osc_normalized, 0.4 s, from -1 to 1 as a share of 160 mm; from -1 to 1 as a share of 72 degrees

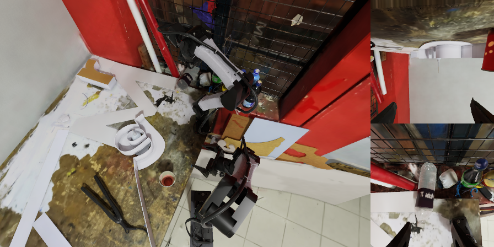R 66 -418 251, -11 -55 -83, -95 31 -9, 51. L 21 11 125, 84 -39 -38, 43 90 1, 92. Camera 78 230 895, 1 -44 -90, -100 -3 0

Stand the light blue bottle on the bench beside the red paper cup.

[-0.711, 0.059, 0.142, -0.077, 0.097, -0.365, -0.13, 0.000, 0.000, 0.000, 0.000, 0.000, 0.000, -1.00]
